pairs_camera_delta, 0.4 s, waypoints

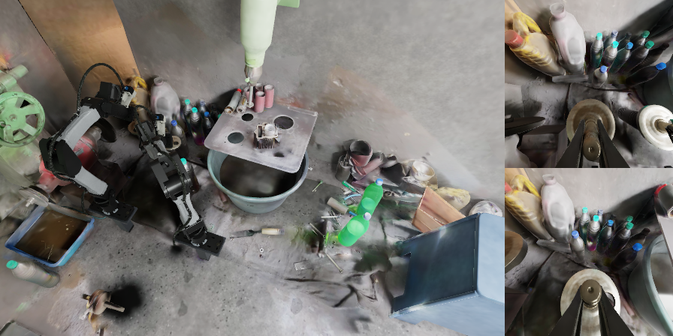R -390 -146 1323, 11 -32 94, 99 3 -10, 20. L -542 -246 1320, 23 -3 97, 94 27 -22, 17. Camera 1354, -1 -60 -80

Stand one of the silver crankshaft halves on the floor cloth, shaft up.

R: position x=-73 y=-36 z=+37 rotation rx=+11.4 ry=-6.5 rz=+2.0 grip=-20 | L: position x=+2 y=-11 z=-5 rotation rx=+3.1 ry=+0.7 rz=-0.6 grip=-17
